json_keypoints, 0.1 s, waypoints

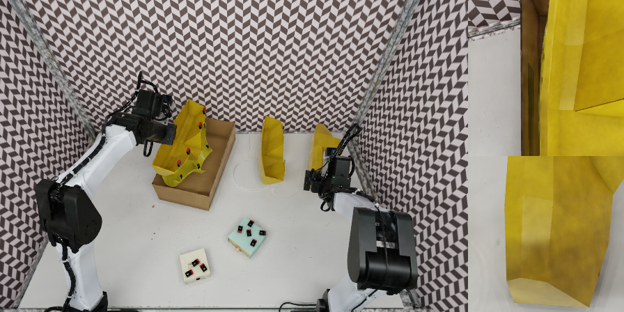R 426 -362 99, 73 -10 -68, -13 -99 1, 94. L 520 166 225, 64 -11 -76, -24 -97 -7, 3. Camera -117 -60 870, 64 1 -77, 0 -100 0
{"right": {"points": [339.2, -349.4, 180.8, 433.7, -305.4, 98.4, 418.9, -418.6, 100.1]}, "left": {"points": [442.9, 178.5, 316.6, 517.1, 154.6, 224.7, 522.6, 176.7, 226.2]}}

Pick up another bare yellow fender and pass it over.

{"right": {"points": [348.6, -357.1, 171.9, 439.2, -308.9, 87.5, 422.6, -421.7, 82.5]}, "left": {"points": [443.3, 178.2, 313.0, 516.7, 155.3, 220.4, 521.5, 174.6, 221.6]}}
